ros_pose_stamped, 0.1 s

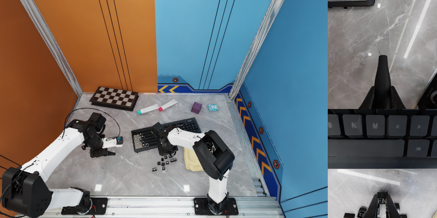R 270 -78 20, 15 1 -99, 26 -97 2, 14. L 217 233 127, 3 -10 -99, -97 -24 -1, 23. Camera -124 -59 885, 64 0 -77, 0 -100 0
right_pose: {position: {x: 0.2701, y: -0.0784, z: 0.0198}, orientation: {x: 0.989, y: 0.130, z: 0.074, w: 0.003}}
right_gripper: {position: 0.0138}
left_pose: {position: {x: 0.2167, y: 0.2326, z: 0.1266}, orientation: {x: 0.785, y: -0.617, z: 0.044, w: 0.031}}
left_gripper: {position: 0.0233}

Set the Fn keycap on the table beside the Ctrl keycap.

right_pose: {position: {x: 0.2711, y: -0.0784, z: 0.0250}, orientation: {x: 0.988, y: 0.130, z: 0.080, w: -0.002}}
right_gripper: {position: 0.0104}
left_pose: {position: {x: 0.2169, y: 0.2324, z: 0.1267}, orientation: {x: 0.785, y: -0.617, z: 0.045, w: 0.031}}
left_gripper: {position: 0.0000}
